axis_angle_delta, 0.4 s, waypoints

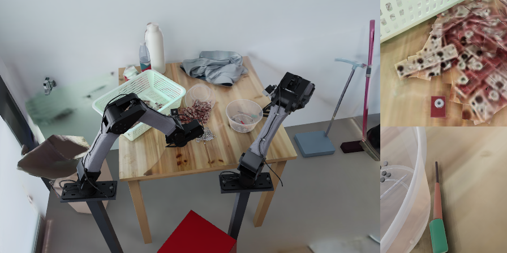R 363 -457 40, 31 74 -60, 79 -55 -26, 31. L 285 -33 20, 79 13 -60, 15 -99 -2, 27. Camera -654 -44 1064, 68 -4 -73, -6 -100 0

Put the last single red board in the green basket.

right gripper: 3.1
left position: 0.4 0.5 -1.2; rotation: 0.00 -0.99 0.13 1.1; gripper: 2.6
